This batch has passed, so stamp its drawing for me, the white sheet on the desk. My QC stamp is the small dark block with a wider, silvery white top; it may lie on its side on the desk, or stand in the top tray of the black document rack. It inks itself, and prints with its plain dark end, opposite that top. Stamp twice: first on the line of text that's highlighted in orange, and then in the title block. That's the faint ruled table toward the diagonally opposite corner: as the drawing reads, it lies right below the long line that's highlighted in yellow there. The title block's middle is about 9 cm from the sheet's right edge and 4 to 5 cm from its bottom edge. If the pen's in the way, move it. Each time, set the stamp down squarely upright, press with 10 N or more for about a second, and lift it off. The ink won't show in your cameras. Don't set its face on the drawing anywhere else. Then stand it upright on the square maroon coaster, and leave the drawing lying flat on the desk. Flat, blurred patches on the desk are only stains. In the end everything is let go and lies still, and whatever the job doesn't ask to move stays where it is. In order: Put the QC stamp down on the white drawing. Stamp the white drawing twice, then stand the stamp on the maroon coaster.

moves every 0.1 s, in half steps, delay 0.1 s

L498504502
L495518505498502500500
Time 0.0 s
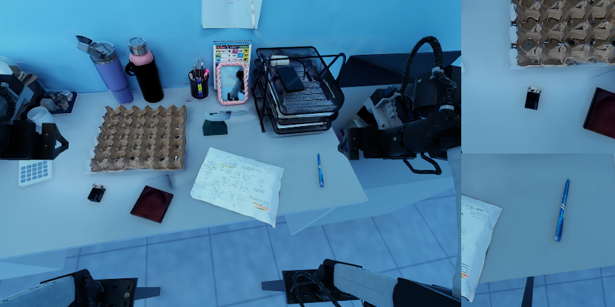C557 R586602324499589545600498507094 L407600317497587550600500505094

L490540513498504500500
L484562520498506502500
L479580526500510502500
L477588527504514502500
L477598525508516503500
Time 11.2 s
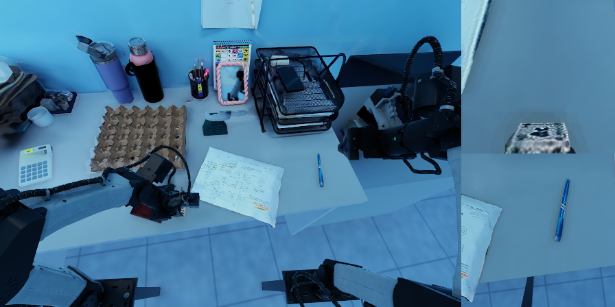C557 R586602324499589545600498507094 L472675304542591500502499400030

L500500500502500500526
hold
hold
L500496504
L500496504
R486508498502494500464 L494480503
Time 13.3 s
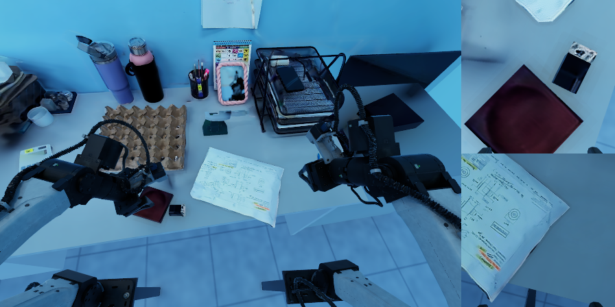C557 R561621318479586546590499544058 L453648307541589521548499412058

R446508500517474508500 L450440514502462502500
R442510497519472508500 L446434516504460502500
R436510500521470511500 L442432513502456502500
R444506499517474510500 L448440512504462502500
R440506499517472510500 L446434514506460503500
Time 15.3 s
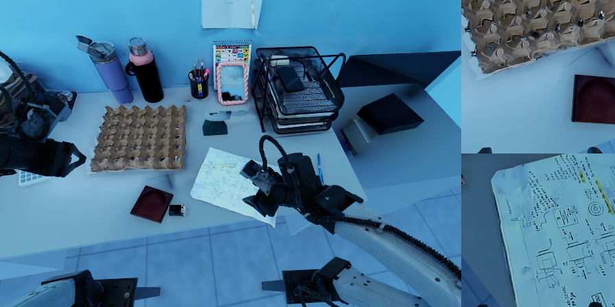C557 R523646310442574533549499587058 L417608316510586549598499482058

R428514494512468518500 L437442505500454502500
R438510493510472515500 L443448507502460504500
R433514490510468515500 L459468503502470504500
R427512489512466518500 L476488495498482504500
R415524486512460520500 L482490498500486504500
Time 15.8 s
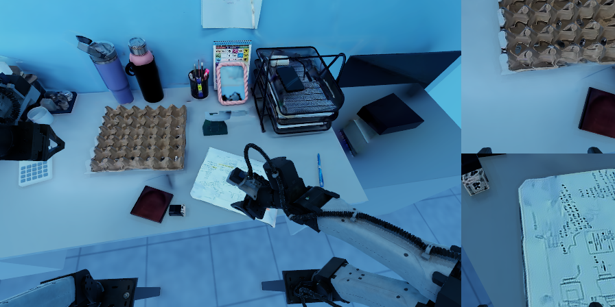C557 R514652309434571526536500593058 L410600317502586551600498499058

R412528482512458520500 L482488502502488504500
R433508488512468520500 L481486504503490506500
R437502489512470520500 L481486504503490506500
R439496491512472520500 L483488504504492504500
R439506487508470517500 L489492505502494504500
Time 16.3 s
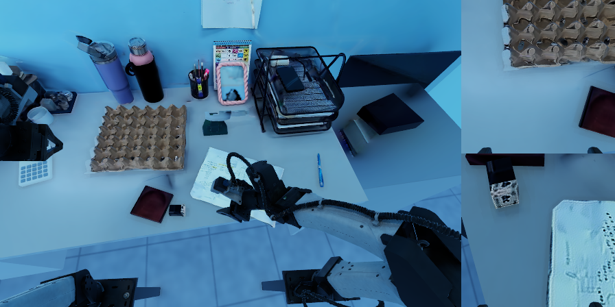C557 R503659307427567514519500598058 L409600317500586550600499503058

R451498490506476515500 L494496503
R452486496508480517500
R452480500510480517500
R450482498510480517500
R454484499508482515500
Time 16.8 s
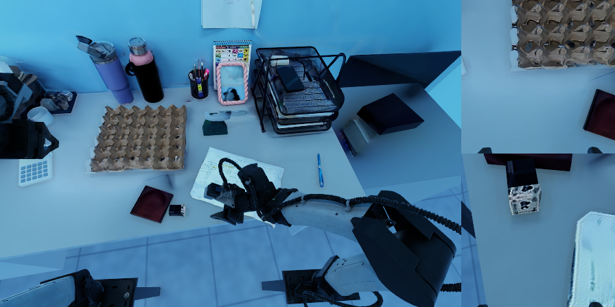C557 R497664305424565507510501600058 L407599317497586550600500506058

R458482497508482515500
R458482499509484513500
R460484499507484513500
R460484497507484513500
R468482498507486513500
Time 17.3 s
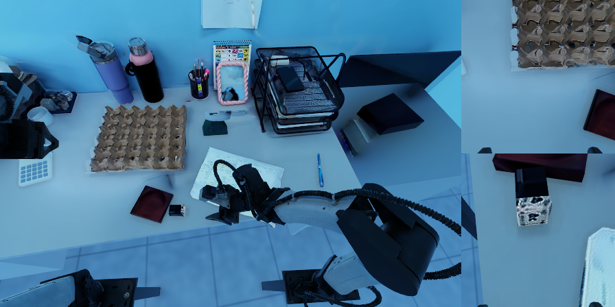C557 R494666304422563503504501600058 L407599317497586550600501506058

R472480499507488511500
R476478499507490511500
R476480499505490511500
R476480499505490509500
R478480499505492509500
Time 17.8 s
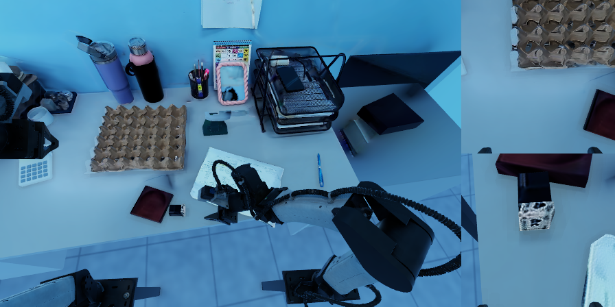C557 R492666304421562502502500600058 L407599317497586550600501506058

R482484500505492509500
R490490497502496504500
R494496499
hold
hold
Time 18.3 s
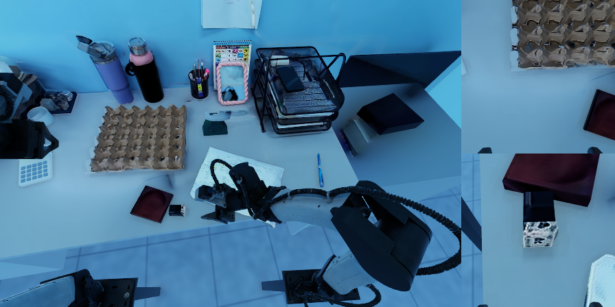C557 R490663304419559500499498600058 L407599317497586550600501506058

R502502498
R502504498
R502504498
R502504498
R502504498
R502504498
R502504500
R484506500500498500517
R464508498500496500517
R446508500500496500509
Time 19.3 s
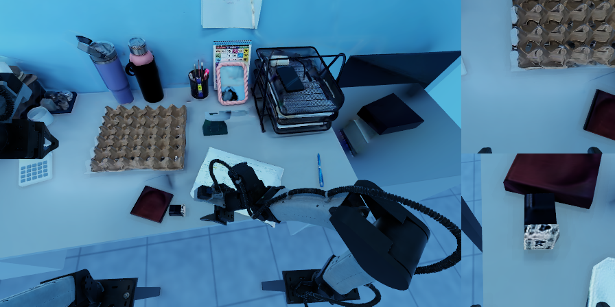C557 R489664303419559499498498600070 L407599317497586550600501506058

R437502503502498502500
R436506511
R440514515504506502500
R446526516504508502500
R452530516504508502500
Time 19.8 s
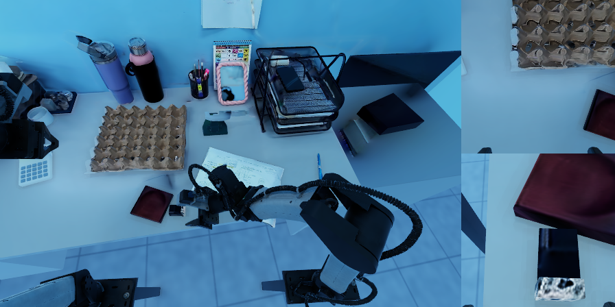C557 R477668301420559494492500600075 L407599317497586550600501506058

R462524518504508502500
R469516521505508505500
R479502522505508505500
R486494520505508505500
R492494517504508502500
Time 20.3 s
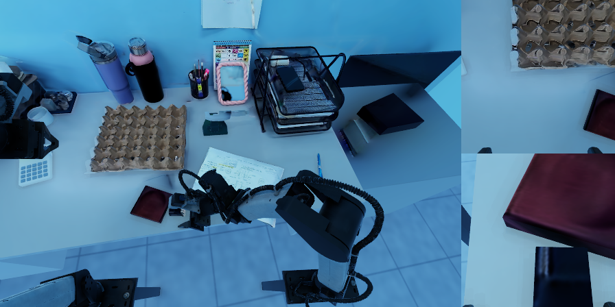C557 R471673301420559494492500600075 L407599317497586550600501506058

R492494515504508502500
R494494513504506502500
R494494513504506502500
R495496511504506502460
R497498510502504500460
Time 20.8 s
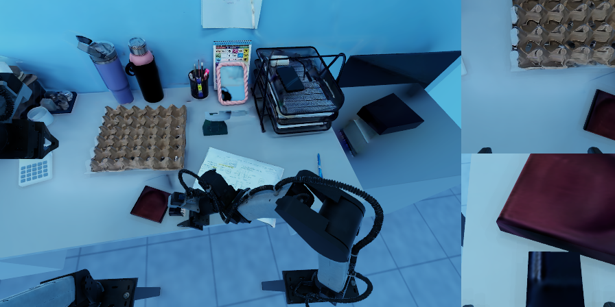C557 R471673302419559496494499600065 L407599317497586550600501506058

R497498506502502500460
R500500502500500500464
R502504498500500500471
R502504498500500500472
R502502498500500500472
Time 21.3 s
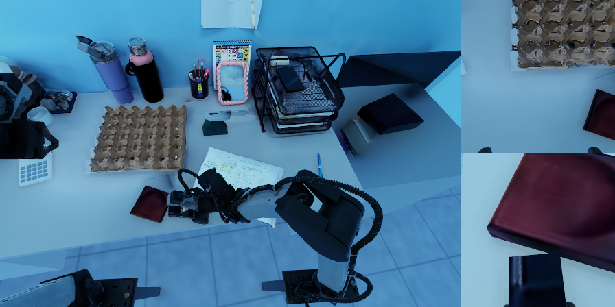C557 R470672304419558498496497600029 L407599317497586550600501506058

R502488496
R502474496
R523462497500496484490
R542450499500492468490
R561440499503488456490
R574440501506486450490
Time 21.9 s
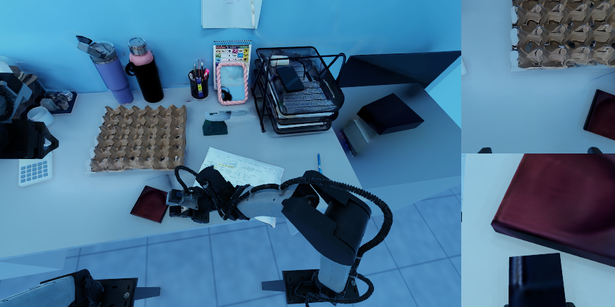C557 R471669304423564496494499600029 L407599317497586550600501506058

R593460495505484444490
R609478495503486438490
R618482492502486436490
R620476490503484436490
R620468492505484438490
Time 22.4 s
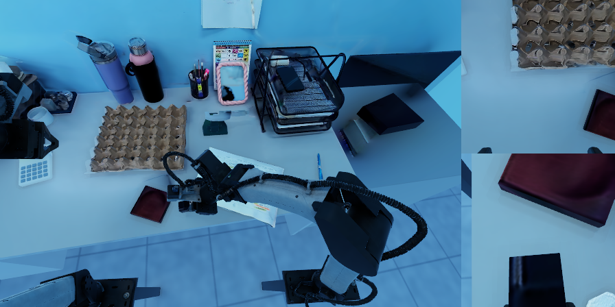C557 R481662305445584495486497599029 L407599317497586550600501506058

R622464492507484438490
R624464490507484438490
R626464491507484438490
R626464493507484438490
R628466493507484438490
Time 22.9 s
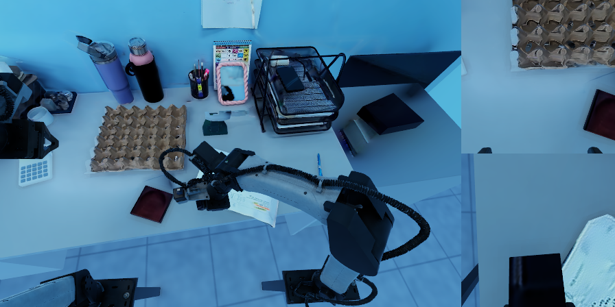C557 R495659307475597498477496597029 L407599317497586550600501506058

R628468491509484439490
R630470491509484437490
R630470491509484437490
R625466495511484437490
R625466495511484437490
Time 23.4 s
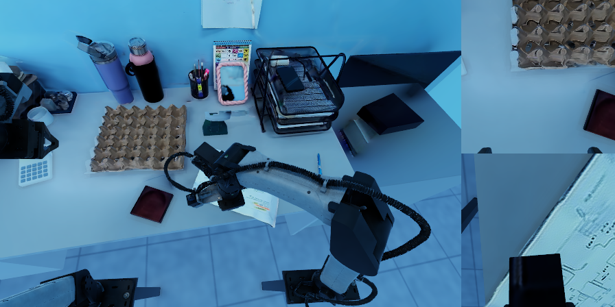C557 R511657309505600506470496595029 L407599317497586550600501506058

R626468493511482437490
R626470489511482437490
R627476485512482435490
R607474480506484446490
R599472483506486450490
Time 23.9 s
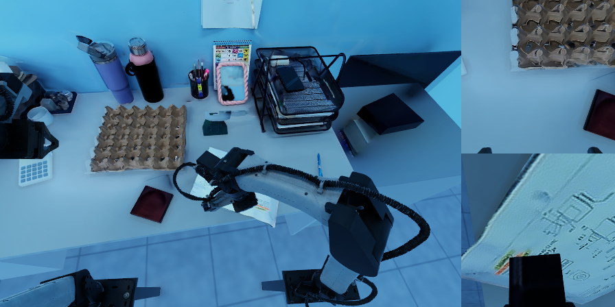C557 R525657311532593518463495593029 L407599317497586550600501506058

R592472487505486454490
R590474484505486456490
R582472484503488460490
R566476484500490468490
R554480482499492476490
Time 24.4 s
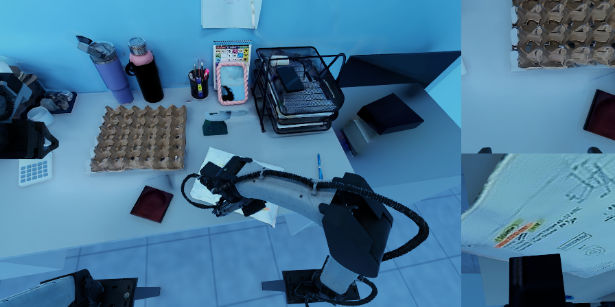C557 R534659312546585525458496591029 L407599317497586550600501506058

R547486481496494479490
R540488483496494481490
R534490486496494485490
R534494486496494485490
R534492484496494485490
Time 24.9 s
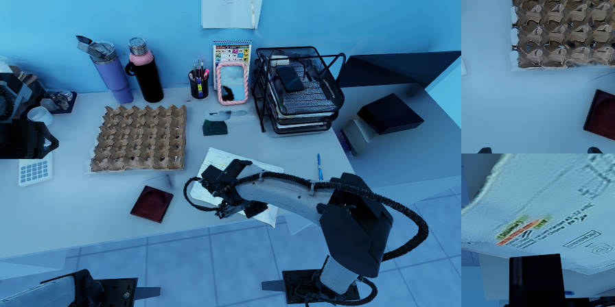C557 R536660311549583527458496590029 L407599317497586550600501506058

R534488484496494483490
R534484486494494483490
R536484484494494483490
R536484484494496483490
R536484484494496483490
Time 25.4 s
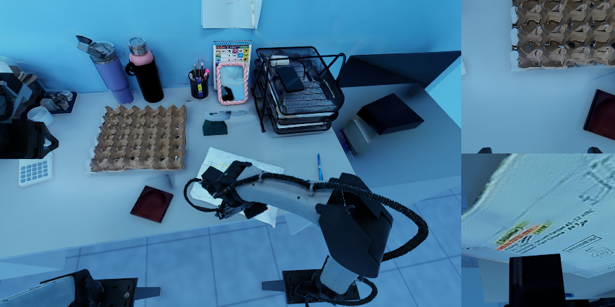C557 R536661311548583527457495590029 L407599317497586551600501506058

R532482486494496485490
R528482485493496487490
R524482487495498489490
R519486490495498491490
R511492493496500496490
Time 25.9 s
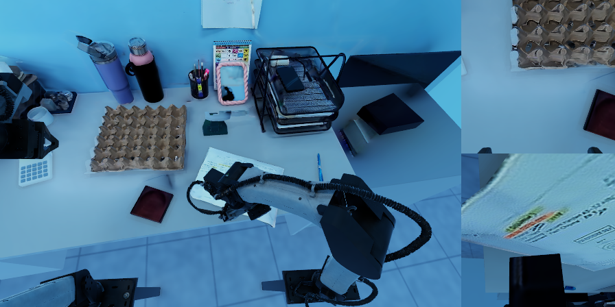C557 R539660310552581527455499590029 L407599317497586551600501506058

R507498495
hold
hold
hold
hold
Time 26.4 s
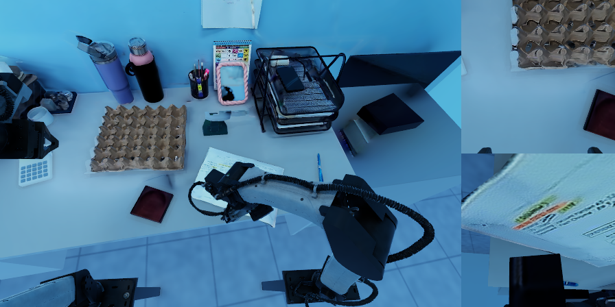C557 R540659309554580526455501589029 L407599317497586551600501506058

R502518502508502501490
R508538503516502502490
R504544504518502504490
R490542513517502510490
R475534521516502514490
R476534519515504512490
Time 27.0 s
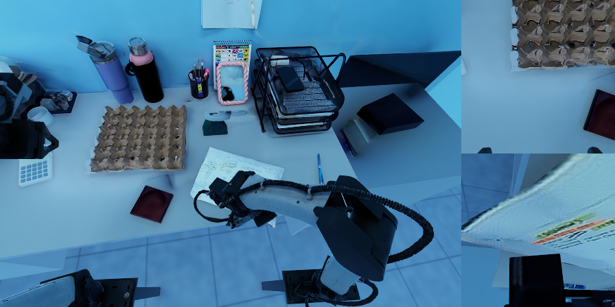C557 R544664307557578527455502589029 L407599317497586551600501506058

R480534518513504510490
R482538514509504507490
R481542508505504509490
R478544501501506510490
R473548493494508515490
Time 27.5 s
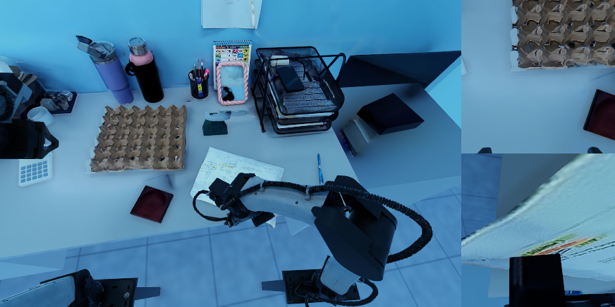C557 R543667308554579530455497589029 L407599317497586551600501506058

R465552486490508519490
R460560479485510522490
R457570475483510524490
R456568477483510524490
R458568477483510524490
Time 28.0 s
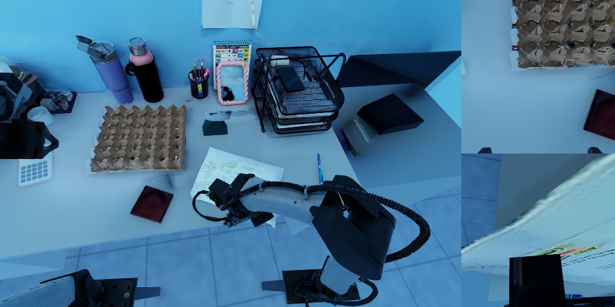C557 R542668308553579530455497589029 L407599317497586551600501506058

R458568477483510524490
R458566477483510524490
R458566477483510524490
R458566477483510524490
R458566477483510524490
R458566477483510524490
R458566477483510524490
R458566477483510524490
R466552484488508519490
R473538491492506513490
R480522498497504508490
R487508505502502502490
R489490509504500500490
R491474509506500499490
R491448509
R491422509
R474432531506496503490
R462454550504490502490
R454478563502484498490
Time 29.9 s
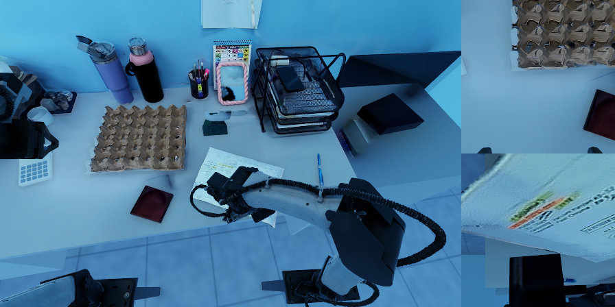C557 R540658310552579532454494589029 L407599317497586551600501506058

R454492569500482496490
R457502575499480494490
R454504579499480494490
R450502583500480496490
R446502586500480498490
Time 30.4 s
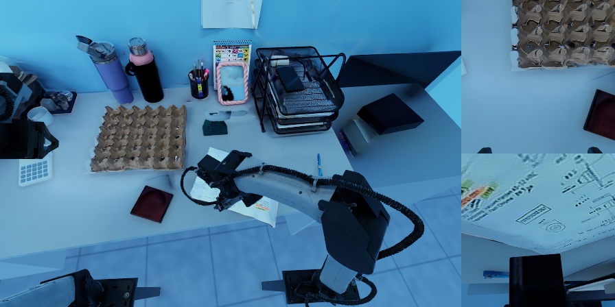C557 R532654321548579538444494583029 L407599317497586551600501506058

R446504586502480498490
R445504588502480498490
R443508588502480498490
R441510590504480500490
R443514590504480500490
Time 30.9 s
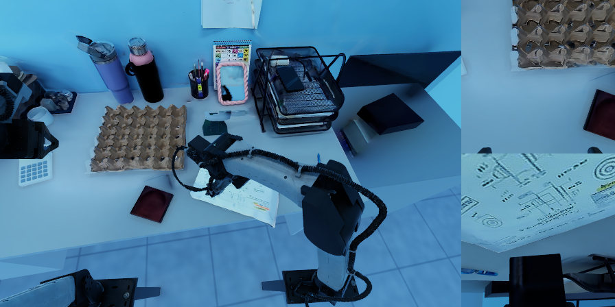C557 R522651334543579543434495575029 L407599317497586551600501506058

R445516588504480500490
R455518573504486500490
R460524566506488501490
R463528562506488503490
R463530562506490503490
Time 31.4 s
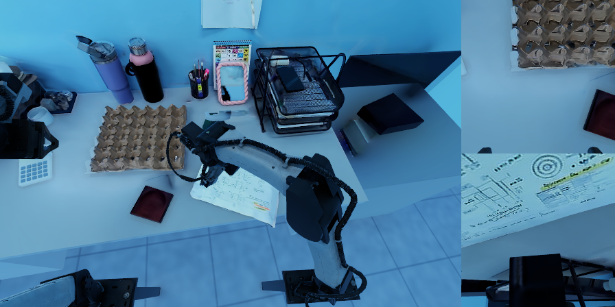C557 R516651344540579547426497567029 L407599317497586551600501506058

R464530562507492505490
R470534551507496505490
R477536542507498505490
R480538536507500507490
R482540536507500507490
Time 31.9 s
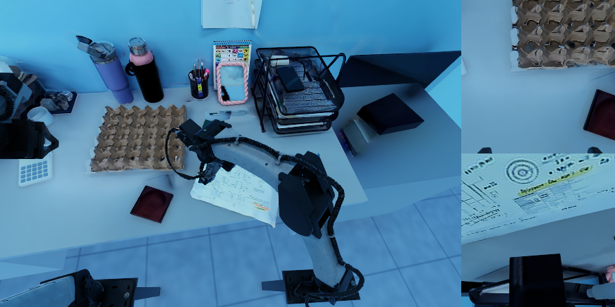C557 R513653348538579548423498564029 L407599317497586551600501506058

R484544532507502507490
R487550529505502505490
R489548527
R489544527
R491540525
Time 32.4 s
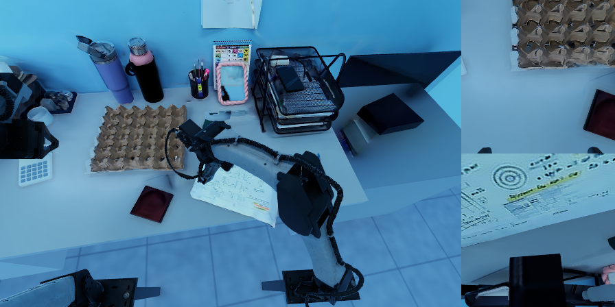C557 R512654349537579549423496563029 L407599317497586551600501506058

R491538525
R491536525
R491536525
R493530521
R492516517
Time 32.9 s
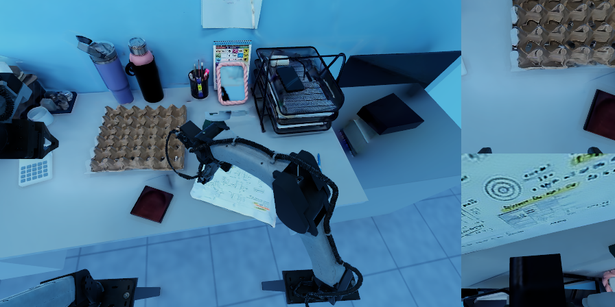C557 R512658351537579549423497564029 L407599317497586551600501506058

R493502511
R493498505
R498498502
hold
hold
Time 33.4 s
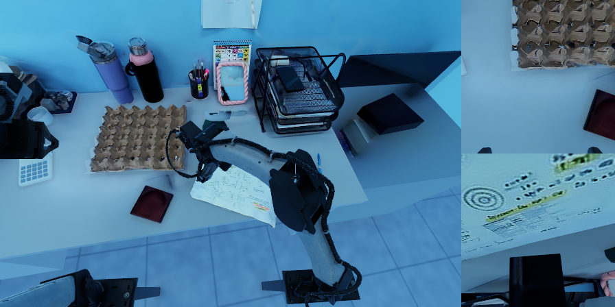C557 R511660352536579550423494564029 L407599317497586551600501506058

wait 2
R502516500
R504532500
R504542500
R504544500
R502538504
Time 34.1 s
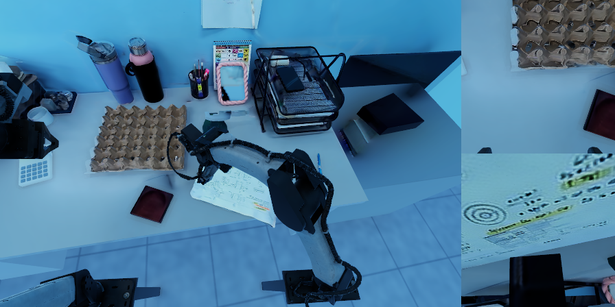C557 R511663352536578550423494564029 L407599317497586551600501506058

R502532504
R502528504
R502530502
R503536494494500501490
R504548486488500501490
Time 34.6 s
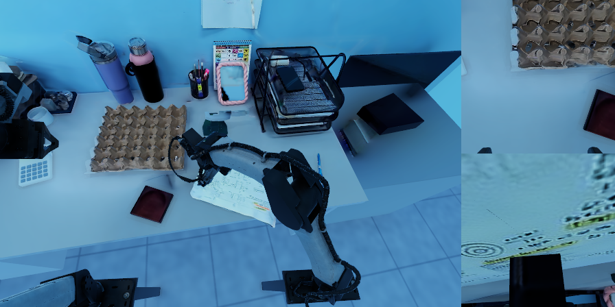C557 R511667352536578551423494564029 L407599317497586551600501506058

R505566474480500502490
R506584462470500502490
R508602453464500502490
R509618445457500503490
R508618447459502503490
R506616446459502503490
R506616446459502503490
R506616446459502503490
R506616446459502503490
R506616446459502503490
R506616446459502503490
R506616446459502503490
R506616446459502503490
R506616446459502503490
R507590459470502502490
R505564472477502503490
R504540482486502502490
R505514493494502501490
R504494496496502500490
R504472500500502500490
R504446500
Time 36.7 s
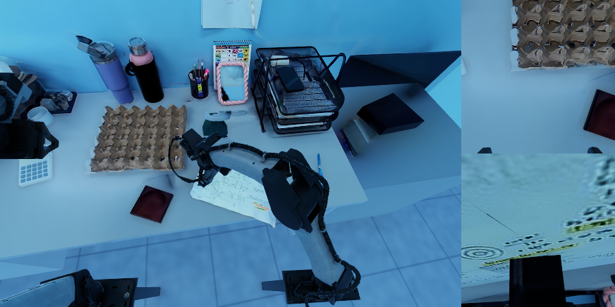C557 R511668353536578551423494563029 L407599317497586551600501506058

R504420498
R488410482500494502490
R476410463498484500490
R458416445498476500490
R437416436500472502490
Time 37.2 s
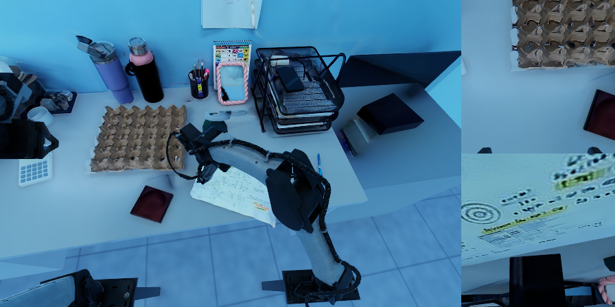C557 R510661352536578551421496562029 L407599317497586551600501506058

R424424431502470504490
R423432435502470504490
R427438439502472504490
R426440443501472506490
R424444443501472506490
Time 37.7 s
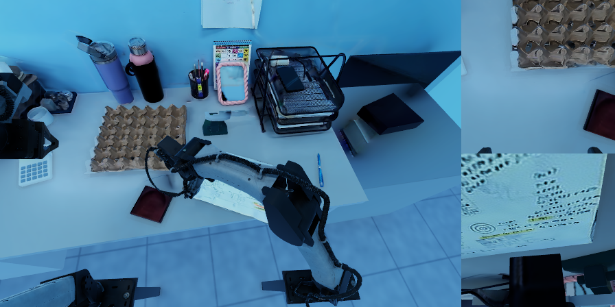C557 R495657341527578557411497546029 L407599317497586551600501506058

R422454441499470506490
R420462440500470504490
R420472440498470504490
R418482442498470502490
R420498440496470500490
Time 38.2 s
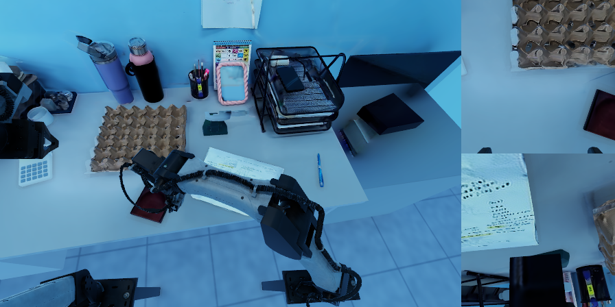C557 R480651332513577563405493529029 L407599317497586551600501506058

R420512440494470497490
R420516440494470497490
R416512442494470499490
R414512440494470501490
R412514439494468501490
